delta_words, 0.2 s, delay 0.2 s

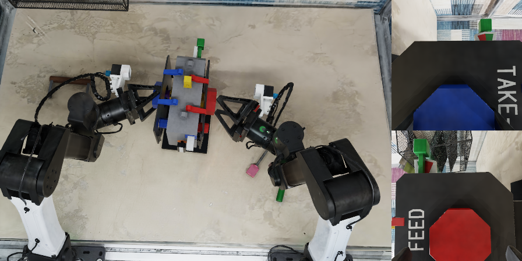R 72 872 335, -83 0 56, 0 100 0, 93. L -89 871 366, 93 0 36, 0 -100 -1, 62. Camera 1002, 1 95 30, 100 -1 0

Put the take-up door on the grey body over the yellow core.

R right 0 tipaway 0 open 1 L right 8 down 1 tipaway 0 close 41
